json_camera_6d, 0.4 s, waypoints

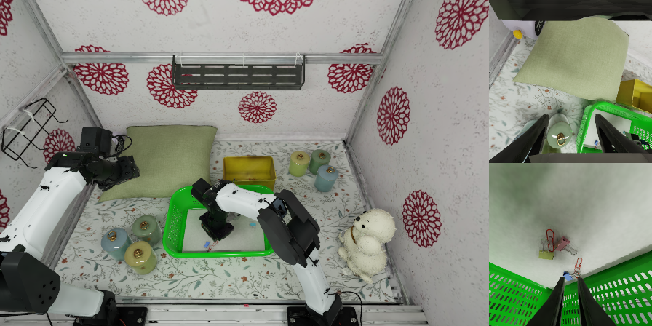R -106 254 868, -19 72 66, 70 57 -43, 19. L -373 40 803, 1 15 99, 91 -40 5, 70. Camera 861, 1 -67 -75
{"right": {"position": [-0.106, 0.254, 0.868], "rotation": [0.689, -0.384, 0.615, 0.700, 0.573, -0.427], "gripper": 0.019}, "left": {"position": [-0.373, 0.040, 0.803], "rotation": [-0.406, -0.903, 0.142, 0.914, -0.404, 0.048], "gripper": 0.070}}

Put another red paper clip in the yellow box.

{"right": {"position": [-0.104, 0.260, 0.869], "rotation": [0.692, -0.378, 0.615, 0.701, 0.556, -0.447], "gripper": 0.019}, "left": {"position": [-0.373, 0.040, 0.803], "rotation": [-0.406, -0.902, 0.144, 0.914, -0.404, 0.048], "gripper": 0.070}}
